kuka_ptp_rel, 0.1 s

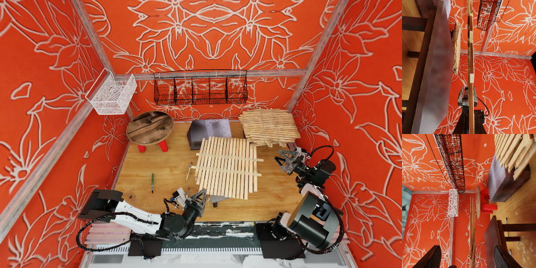R joints -40 69 25 40 -86 85, 284 -324 230, 70 71 0, -1 0 -100, 57. L joints -99 63 11 54 -67 -93, 117 44 208, 85 -53 2, 3 8 100, 6. Camera -159 35 909, 66 2 -75, 0 -100 -3

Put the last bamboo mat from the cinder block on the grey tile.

R: GRIP(55.5)
L: PTP_REL {A1 0.04, A2 3.54, A3 -0.99, A4 4.52, A5 0.06, A6 0.16}
L: GRIP(0.0)
